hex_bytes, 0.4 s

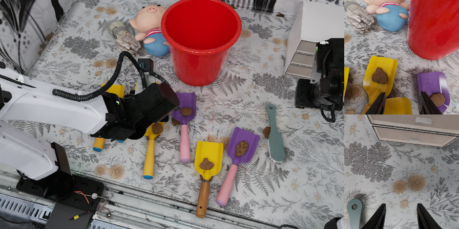R 347 662 443, 16 87 46, 98 -7 -21, 45. L -52 650 446, 18 59 79, 98 -13 -13, 46. Camera 729, -1 86 51, 100 1 0

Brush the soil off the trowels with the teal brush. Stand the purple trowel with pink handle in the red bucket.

7B071A7BB83564A78CA3969E96C6C77F27837F88D9
